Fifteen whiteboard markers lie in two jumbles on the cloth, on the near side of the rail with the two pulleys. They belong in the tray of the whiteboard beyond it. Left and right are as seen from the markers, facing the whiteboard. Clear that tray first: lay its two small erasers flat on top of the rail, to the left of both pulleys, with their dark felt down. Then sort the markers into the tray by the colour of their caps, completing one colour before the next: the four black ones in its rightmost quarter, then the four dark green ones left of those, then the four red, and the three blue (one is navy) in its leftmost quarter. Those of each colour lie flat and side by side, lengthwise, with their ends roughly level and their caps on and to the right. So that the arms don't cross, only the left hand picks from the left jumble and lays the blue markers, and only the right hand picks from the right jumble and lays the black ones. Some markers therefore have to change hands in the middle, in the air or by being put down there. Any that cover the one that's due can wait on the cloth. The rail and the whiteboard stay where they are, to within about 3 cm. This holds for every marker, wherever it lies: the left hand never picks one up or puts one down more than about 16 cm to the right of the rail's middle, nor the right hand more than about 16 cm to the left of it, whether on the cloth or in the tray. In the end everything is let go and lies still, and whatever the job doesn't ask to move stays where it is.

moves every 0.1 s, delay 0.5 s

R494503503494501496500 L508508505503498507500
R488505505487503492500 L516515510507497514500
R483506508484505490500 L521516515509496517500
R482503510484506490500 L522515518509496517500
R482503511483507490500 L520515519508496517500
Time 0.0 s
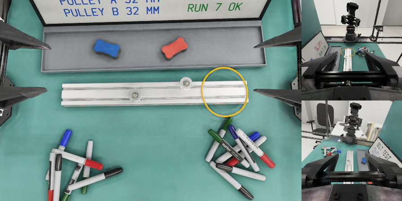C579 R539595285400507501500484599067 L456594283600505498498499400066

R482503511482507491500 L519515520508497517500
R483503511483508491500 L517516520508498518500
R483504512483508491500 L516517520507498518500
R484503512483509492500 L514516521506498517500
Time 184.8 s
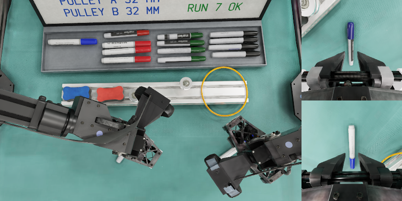C579 R554666253503600502445499583031 L485664256499600502583502444029

R501506501 L494509502
R501504501 L494510502
R500504501 L496507502500500501500
R499503501 L499503501
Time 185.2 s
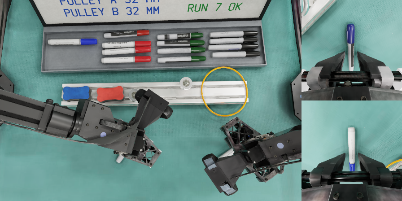C579 R554670253503600502445499584031 L485668256499600502583502444029

R499502500500500501469 L499501500500500500472
R499501501500500501469 L500499501500500500472
R502502499500500500482 L500499501500501500484
R503502498500500500488 L499500501500500500488
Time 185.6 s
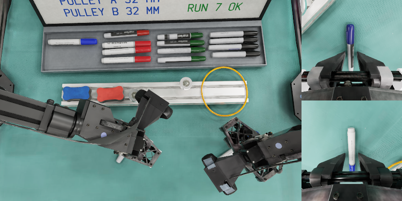C579 R554670253503600502445499584031 L485668256500600501583501444028

R503498498500500500488 L499496501500500500488
R502493498500500500488 L499491501500500500488
R502481498 L499479501
R501468498 L500465501
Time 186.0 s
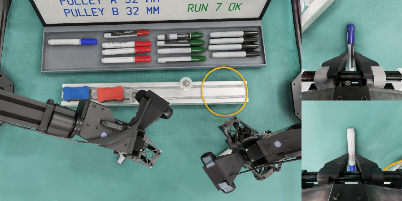C579 R553670254502600503445499584013 L486668256500600501583501444012

R499457497 L502451500
R496451496 L502446500
R496464496 L502460500
R497481496 L501477500
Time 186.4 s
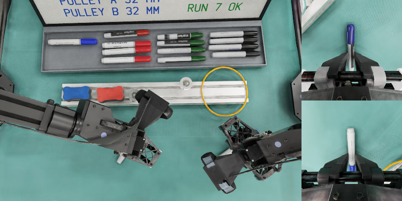C579 R554668254504600503445499584013 L485666256498600502583502444012

R497491497 L501488500
R497494497 L501492501
R496494496 L501492500
R495494496498500503490 L501492500
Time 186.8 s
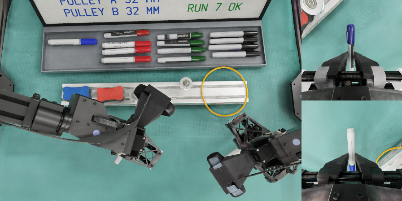C579 R555656254504600503445499584013 L485653256499600502583502444012

R497496497 L501494500
R498497498 L500496501
hold
hold
